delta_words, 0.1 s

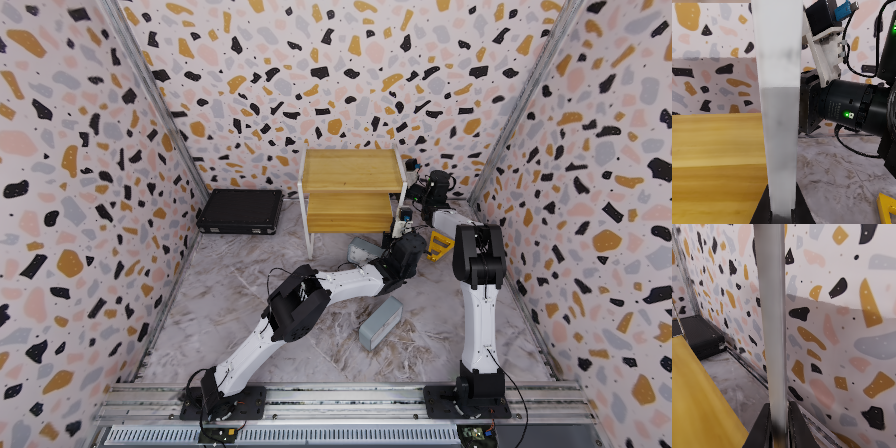R 188 600 748, -76 4 65, 65 -1 76, 9. L 188 602 551, 4 6 100, 100 -1 -4, 11. Camera 807, 0 75 67, 100 0 0

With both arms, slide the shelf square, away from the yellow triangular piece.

R left 9 down 6 away 1 tipnear 1 cw 1 close 9 L left 3 down 3 away 4 ccw 1 tipleft 2 close 11
